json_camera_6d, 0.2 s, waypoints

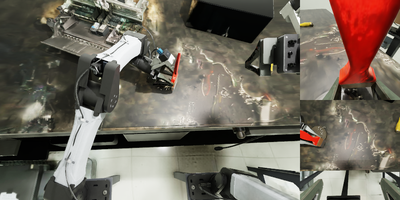R 274 -83 341, -3 -4 100, 100 -2 3, 92. L 89 -82 593, 88 47 8, -39 81 -43, 47. Camera 568, 3 -41 -91
{"right": {"position": [0.274, -0.083, 0.341], "rotation": [-0.023, -0.999, -0.044, 0.999, -0.025, 0.032], "gripper": 0.092}, "left": {"position": [0.089, -0.082, 0.593], "rotation": [0.270, -0.350, -0.897, -0.389, 0.813, -0.434], "gripper": 0.047}}

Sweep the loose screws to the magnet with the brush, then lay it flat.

{"right": {"position": [0.274, -0.084, 0.341], "rotation": [-0.023, -0.999, -0.046, 0.999, -0.025, 0.032], "gripper": 0.092}, "left": {"position": [0.084, -0.105, 0.548], "rotation": [0.240, -0.301, -0.923, -0.387, 0.842, -0.375], "gripper": 0.001}}
